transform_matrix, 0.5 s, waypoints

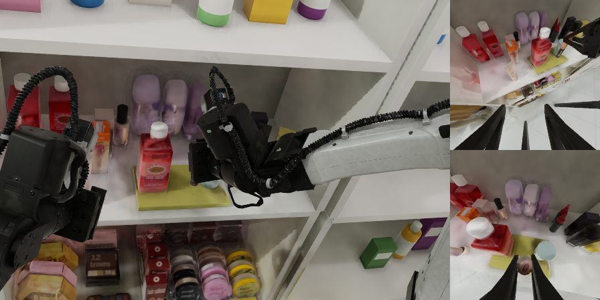R 348 -10 136, 83 13 -54, 16 -99 2, 19. L 222 204 165, 72 -33 -60, -42 -91 -1, 59. Camera -250 209 703, 69 -30 -66, -22 -95 21
right matrix: 0.528 0.165 0.833 0.348 0.107 -0.986 0.127 -0.010 0.842 0.022 -0.539 0.136; gripper: 0.019
left matrix: 0.543 -0.424 0.725 0.222 -0.261 -0.906 -0.334 0.204 0.798 -0.008 -0.603 0.165; gripper: 0.059

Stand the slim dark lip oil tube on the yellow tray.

right matrix: 0.536 0.149 0.831 0.349 0.094 -0.989 0.117 -0.011 0.839 0.016 -0.544 0.132; gripper: 0.000
left matrix: 0.523 -0.443 0.728 0.221 -0.259 -0.897 -0.359 0.202 0.812 -0.001 -0.583 0.171; gripper: 0.060
